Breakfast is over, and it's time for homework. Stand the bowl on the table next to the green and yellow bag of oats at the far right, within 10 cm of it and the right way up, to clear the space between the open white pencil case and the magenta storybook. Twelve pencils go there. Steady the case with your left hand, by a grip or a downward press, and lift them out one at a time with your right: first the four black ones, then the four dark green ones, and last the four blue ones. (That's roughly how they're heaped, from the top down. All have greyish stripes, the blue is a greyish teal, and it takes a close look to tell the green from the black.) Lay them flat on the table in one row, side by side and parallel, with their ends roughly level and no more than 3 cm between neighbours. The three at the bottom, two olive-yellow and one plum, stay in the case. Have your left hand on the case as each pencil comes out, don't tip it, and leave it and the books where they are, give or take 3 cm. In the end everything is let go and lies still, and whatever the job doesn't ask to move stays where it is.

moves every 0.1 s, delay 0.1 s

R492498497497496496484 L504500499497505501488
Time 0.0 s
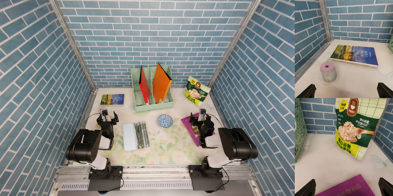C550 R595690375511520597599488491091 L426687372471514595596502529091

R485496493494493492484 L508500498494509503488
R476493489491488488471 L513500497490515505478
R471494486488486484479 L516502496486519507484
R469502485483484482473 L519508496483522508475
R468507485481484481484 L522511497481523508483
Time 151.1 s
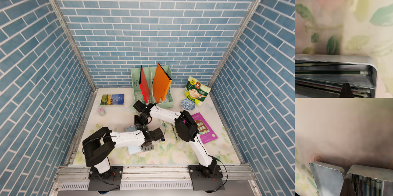C550 R479710359459591499590541515000 L500712325504596527522526406000

R502524498497500497500 L497516499
R503524497497500496500 L497516499
R503522497497500496500 L497517499
R503519497497500496500 L497516499
R503519497498500496500 L497516499
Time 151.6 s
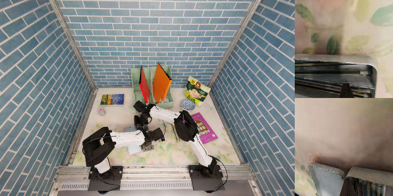C550 R479711359458591498590542514000 L500712325504596527522526406000

R503518498498500496500 L497517499
R503518498499500496500 L497517499
R504518498499500496500 L497516499
R504518498499500496500 L497516499
R503518498499500496500 L497516499
R503518498499500496500 L497517499
R504518498499500496500 L497516499
R503518498499500496500 L497517499
R503518498499500496500 L497517499
R503512498500500497500 L497517499
R503505499501500498500 L497516499
R503502498 L497516499
R504499498 L497516499
R506498498501500497500 L497517499
R507498498501500496500 L497516499
R508499497501500496500 L497517499
R509500497501500495500 L497517499
R509500497501500495500 L497517499
R509500497501500495500 L497517499
R509500497501500495500 L497516499
R509500497501500495500 L497516499
R509500497501500495500 L497517499
R508500497501500495500 L497516499
R506500497501500497500 L497517499
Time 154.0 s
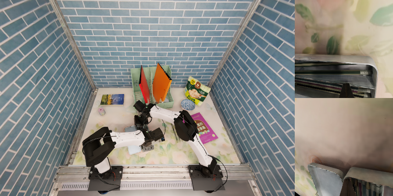C550 R481713358462592497591538513000 L500712325504596527522526406000

R500495498 L497517499
R495492500501499503500 L497516499
R493489502501499504500 L497517499
R493488502501499504500 L497517499
R493489502501500504500 L497517499
R494489503501500504500 L497516499
R493491503501500504500 L497517499
R493493503501500503500 L497516499
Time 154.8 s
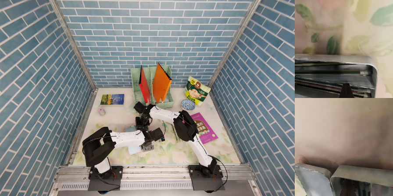C550 R483714357464593497592536513000 L500712325504596527522526406000

R494496504501500503500 L497517499
R495498503 L497517499
R497500502 L497516499
R497500501 L497517499
R498501501 L497517499
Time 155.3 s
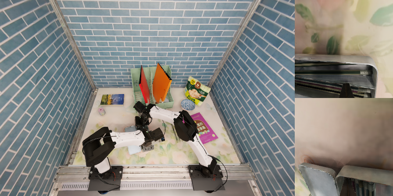C550 R482713358463593497592537513000 L500712325504596527522526406000

R498501501 L497516499
R498501501 L497517499
L497517499
L497517499
L497516499
L497517499
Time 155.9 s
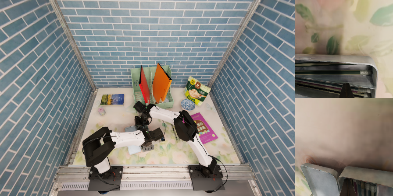C550 R481713358462592498591538514000 L500712325504596527522526406000

L497516499
R501502500 L497517499
R501502500 L497517499
R501502500 L497516499
R501502500 L497517499
R501502500 L497517499
L497517499
L497516499
L497516499
L497517499
R501505499 L497517499
R502508499499500498500 L497517499
R502508499 L497517499
R502511498 L497516499
R502513498498500498500 L497516499
R502514499 L497517499
R501515499 L497517499
R500514499 L497517499
R499512500499500499500 L497517499
R498509500 L497516499
R498507501 L497517499
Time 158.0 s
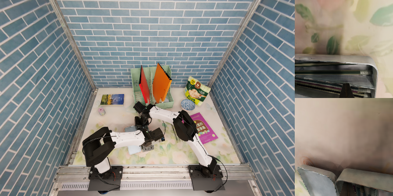C550 R481714358462593497592538514000 L500712325504596527522526406000

R498507500 L497517499
R498508500 L497516499
R498507500 L497517499
R498507500 L497517499
R498507500 L497517499
R499507500 L497517499
R499504500 L497517499
L497517499
L497516499
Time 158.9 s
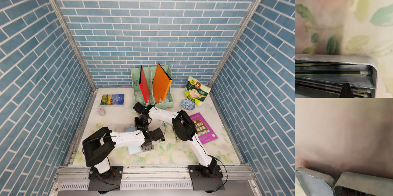C550 R481716358463593496592538513000 L500712325504596527522526406000

L497517499
L497517499
L497516499
L497517499
L497517499
L497517499
R500500499499500501500 L497517499
R500501496497499501500 L497517499
R501501495497499501500 L497517499
R501501493496499501500 L497517499
R502500493496499500500 L497517499
R503501494497499500500 L497516499
R503501494497499499500 L497517499
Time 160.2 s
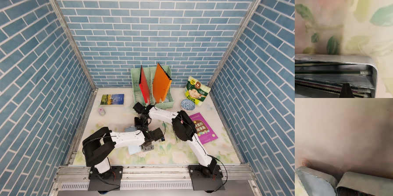C550 R480716357461592495591539513000 L500712325504596527522526406000

R503501494497499499500 L497517499
R504501494497499499500 L497517499
R504501495497500499500 L497516499
R503501494497499499500 L497516499
R503501494497499499500 L497516499
R503501494 L497517499
R503501496 L497517499
R503501496 L497516499
R502501497 L497516499
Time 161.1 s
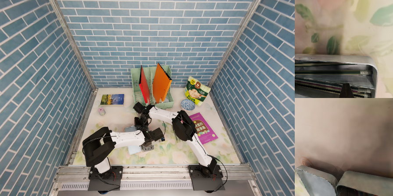C550 R480716357461592494591540513000 L500712325504596527522526406000

R502501498 L497516499
R502501498 L497517499
R502501498 L497517499
R502501498 L497516499
R502501498 L497517499
R502501498 L497517499
R502501498 L497516499
R502501498 L497517499
R502501498 L497517499
R502499498 L497517499
R502497498 L497517499
R502495498 L497517499
R502494498500500500500 L497516499
R501493498 L497516499
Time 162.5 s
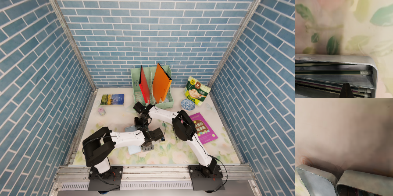C550 R480716357461592493591539513000 L500712325504596527522526406000

R501492498 L497517499
R501490498 L497517499
R501488498 L497516499
R502487498 L497516499
R502485498 L497516499
R501485498 L497517499
R501486498 L497517499
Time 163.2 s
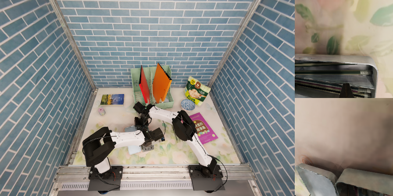C550 R481715356462592492591539513000 L500712325504596527522526406000

R501486499 L497517499
R500487500 L497517499
R499487505504501502500 L497516499
R499487506505501502500 L497517499
R498487507505501503500 L497517499
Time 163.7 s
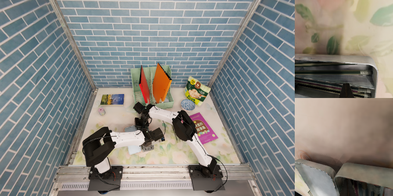C550 R481715354463592489592538512000 L500712325504596527522526406000

R497489507505501503500 L497517499
R495491508505501503500 L497516499
R494495507504501503500 L497517499
R495498506503501503500 L497517499
R496499504 L497517499
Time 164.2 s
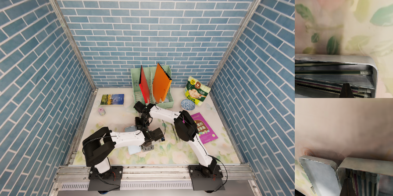C550 R482713355462592492591539513000 L500712325504596527522526406000

R497499502 L497516499
R498498501 L497516499
R499498500 L497516499
L497517499
L497517499
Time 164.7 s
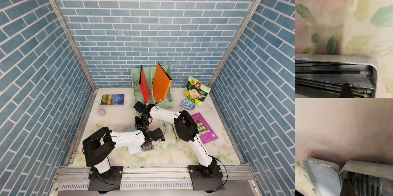C550 R481712356460591493591540513000 L500712325504596527522526406000

L497517499
L497516499
L497516499
R500494500500500501500 L497517499
R499488501501500502500 L497517499
R499487501503496502500 L497516499
R500489500504492501500 L497517499
R501494499505485500500 L497516499
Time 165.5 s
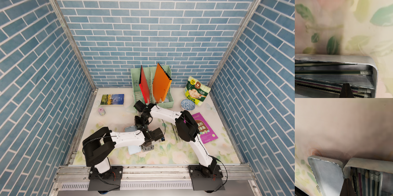C550 R480709356458591495590542515000 L500712325504596527522526406000

R502497499506480499500 L497517499
R501496499508476499500 L497517499
R500498500508473499500 L497516499
R501503498508472498500 L497516499
R502507497507471497500 L497517499
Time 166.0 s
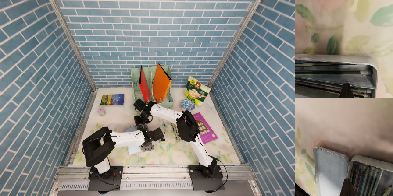C550 R480704356459591494582540541000 L500712325504596527522526406000

R504513496506471496500 L497517499
R505517495506471495500 L497517499
R505519494506471495500 L497516499
R505518494506471495500 L497517499
R504517495506470495500 L497517499
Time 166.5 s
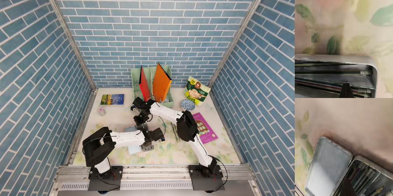C550 R481702356463592491563532571000 L500712325504596527522526406000

R503517495506470495500 L497516499
R503517495506470495500 L497516499
R505518494506470495500 L497517499
R505518493506471495531 L497517499
R505518493506471495531 L497516499
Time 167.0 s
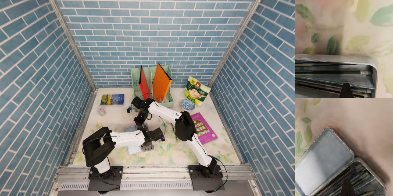C550 R481702356467594491539523589009 L500712325504596527522526406000

R505518494506471495540 L497517499
R504517494506470495540 L497516499
R505518494505471495531 L497516499
R505518494505471495512 L497517499
R505519494505471494500 L497517499
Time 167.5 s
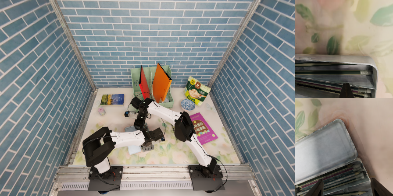C550 R482701355471595491509512599069 L500712326504596527522526406000

R505520494505471494500 L497517499
R504520494505473495500 L497517499
R505521494503476495500 L497516499
R505523494502479495500 L497517499
R505526494502481495500 L497517499
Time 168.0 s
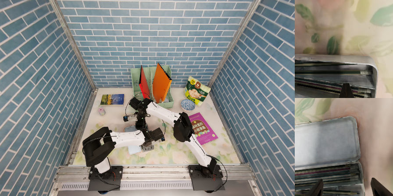C550 R482701355474596493480502598069 L500712326504596527522526406000

R505527494501484495500 L497516499
R505526494499488494500 L497516499
R503521496498492496500 L497516499
R502518497498495496500 L497517499
R502518496497497496500 L497517499
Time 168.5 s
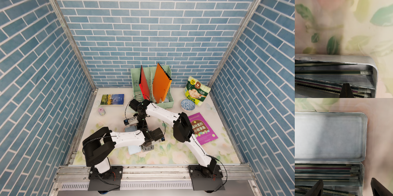C550 R483704354477597493469499595069 L500712326504596527522526406000

R502518496497498496500 L497516499
R502516496497498497500 L497517499
R501510498498499498500 L497517499
R500503499 L497516499
L497516499
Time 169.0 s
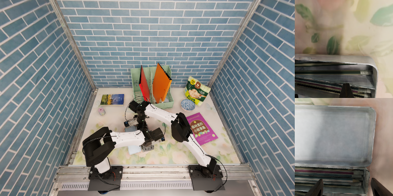C550 R483708353480598491467502594069 L500712326504596527522526406000

R500498499 L497517499
L497517499
L497517499
L497516499
L497517499
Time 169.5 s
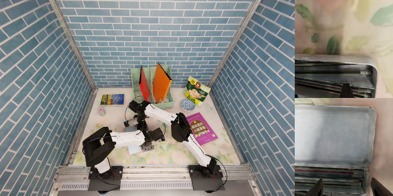C550 R483708353481598491467502594069 L500712326504596527522526406000

L497517499
R500500498499500500500 L497517499
R501500496498500500500 L497517499
R501502496 L497517499
R501505495497500499500 L497517499
R502508495497500499500 L497517499
R503511496496500498500 L497517499
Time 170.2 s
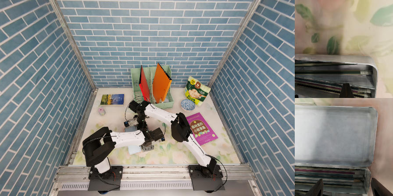C550 R483709353481598490467504594069 L500712326504596527522526406000

R502510496497500498500 L497516499
R502511497497500498500 L497517499
R502508498 L497517499
R501505498 L497517499
R501503499 L497517499
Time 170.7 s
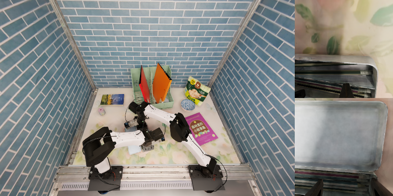C550 R484711352483598487467506594069 L500712326504596527522526406000

R501503499 L497517499
R501503499 L497517499
R501503499 L497516499
R501503499 L497517499
R501503499 L497517499
R501503499 L497516499
R501502500 L497517499
L497517499
L497517499
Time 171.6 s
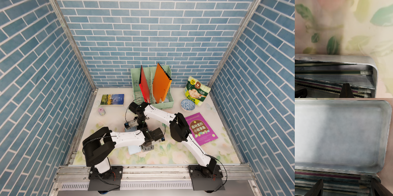C550 R484712351483598487467507594069 L500712326504596527522526406000

L497516499
L497517499
R501503500500500499500 L497517499
R502506500500500498500 L497516499
R502506500 L497517499
R503508500500500497500 L497517499
R504510501500500497500 L497517499
R504509501500500497500 L497517499
R504508501500500497500 L497517499
R503506501 L497517499
R503505501 L497517499
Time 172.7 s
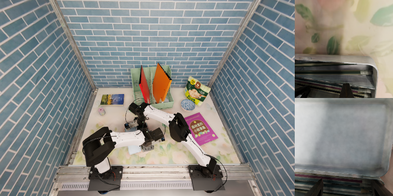C550 R484714351484598486467508594069 L500712326504596527522526406000

R503503501 L497516499
R503503502 L497517499
R503503502 L497517499
R502503501 L497517499
R502502501 L497517499
R502502501 L497516499
R502502501 L497517499
R501501500 L497517499
R499499501 L497517499
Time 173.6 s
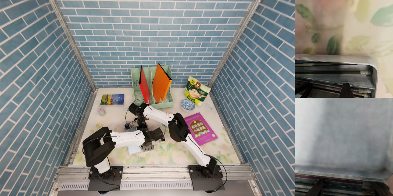C550 R485715351486598486467509594069 L500712326504596527522526406000

R499498501 L497517499
R499498501 L497516499
R499498501 L497517499
R499498501 L497517499
R499498501 L497517499
R499498501 L497517499
L497516499
L497516499
R499499498499500501500 L497516499
R500499495497500501500 L497517499
R500499493496500501500 L497517499
R500499491495500501500 L497517499
R500499489494500501500 L497517498
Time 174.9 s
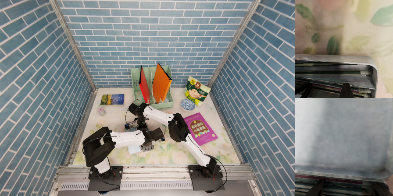C550 R485715351486598486467509594069 L500712326504596527522526406000

R499500488493500501500 L497517499
R498500488492500502500 L497517499
R497501488492500502500 L497517499
R498500488493500502500 L497517499
R499500488493500502500 L497516499
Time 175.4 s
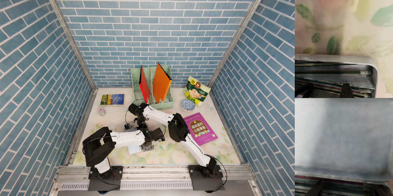C550 R484715350486598484466510594069 L500712326504596527522526406000

R500500489493500502500 L497517499
R500500489493500502500 L497517498
R499500489494500501500 L497516499
R499500489494500501500 L497517499
R500500490494500501500 L497517499
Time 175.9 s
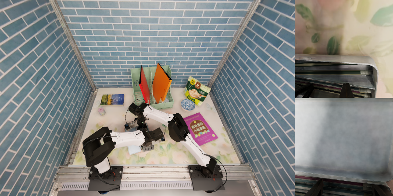C550 R484715349485597481467513593069 L500712326504596527522526406000

R500500492496500501500 L497517499
R500501496 L497517499
R499501498 L497517498
R499501498 L497517498
R499501498 L497516499
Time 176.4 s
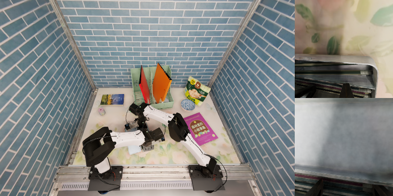C550 R485715348484596479467515593069 L500712326504596527522526406000

R499501498 L497517498
L497517499
L497517499
L497517499
L497517498
R499501499 L497517498
R498500498 L497517499
R498500497499500500500 L497517499
R498500496498500500500 L497517499
R498500496 L497517498
R498500496 L497516499
R498500496 L497517499
R498500496 L497517499
R498500496 L497517498
R498500496 L497517498
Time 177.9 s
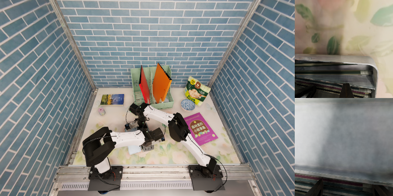C550 R485715348484596478468516593069 L500712326504596527522526406000

R498500497 L497517499
R498500498 L497517499
R498500498 L497517498
R498500498 L497517498
R498500498 L497517499
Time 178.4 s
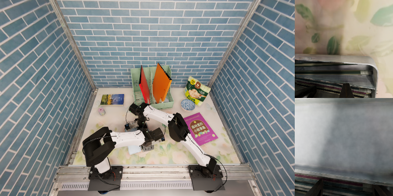C550 R485715348484596478468516593069 L500712326504596527522526406000

R498500498 L497516499
R498500498 L497516498
R498500498 L497517498
R499500498 L497517498
R499500498 L497517499
R499500498 L497517499
R499499497499499501500 L497517498
R499499497 L497517498
R499499496498499501500 L497517499
R499499496 L497516499
R499499496 L497517498
R499499496 L497517498
R499499497 L497517499
R499499497 L497517498
R500499497 L497517498
R500499497 L497517498
R500499497 L497517498
R500499498 L497517498
R501500498 L497517498
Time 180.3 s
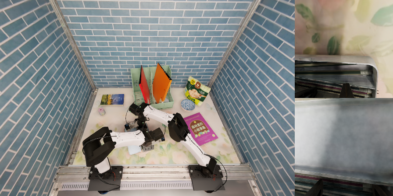C550 R484715347483596476467517593069 L500712326504596528522526406000

R501500499 L497517498
R502500499 L497517498
R502500499 L497517498
R502500499 L497517498
R502500499 L497517498
R502500499 L497517498
L497517498
R502500499 L497517498
R502500499 L497517498
R503500498 L497517498
R503499497499501499500 L497517498
R503499497 L497517498
R503497497 L497517498
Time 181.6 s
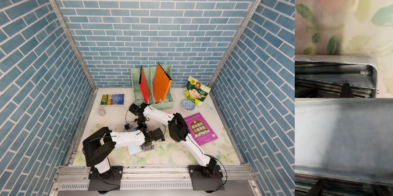C550 R484715347483596476467517593070 L500712326504596528522526406000

R503495497 L497517498
R503493497 L497517498
R503491496499501500500 L497517498
R503489496 L497516498
R503488496 L497517498
R503486496 L497517498
R503484496 L497517498
R503482496 L497517498
R503480495499501501500 L497516498
R503481495 L497517498
R503481495 L497517498
R503481495 L497517498
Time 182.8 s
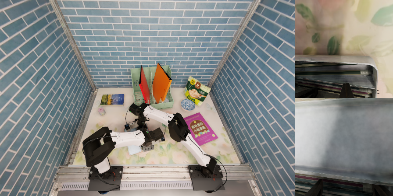C550 R484715347482596476467517593070 L500712326504596528522526406000

R503481495 L497516498
R503481495 L497517498
R503481496 L497517498
R504484496 L497517498
R505490497 L497517498
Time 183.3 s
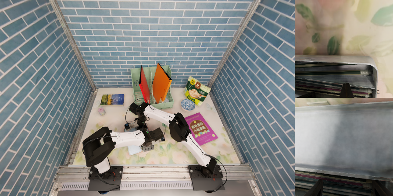C550 R483711347480595477466515593070 L500712326504596528522526406000

R505497498 L497517498
R505503498499500497500 L497517498
R505505499499500496500 L497517498
R505505499499501496500 L497517498
R505506499499501496500 L497517498
